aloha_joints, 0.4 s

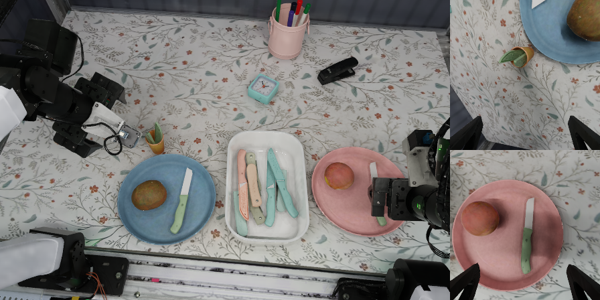R joints 1 34 32 -55 -1 -2, 178 -296 103, 53 4 -85, 6 -100 -1, 94. L joints -3 66 58 -59 11 111, 254 258 154, 36 -20 -91, -81 41 -41, 94. Camera -105 2 703, 50 4 -87, 9 -100 0
[-0.059, 1.150, 1.006, -1.032, 0.185, 1.940, 0.99, 0.024, 0.602, 0.554, -0.964, -0.014, -0.034, 0.99]

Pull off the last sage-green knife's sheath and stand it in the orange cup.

done
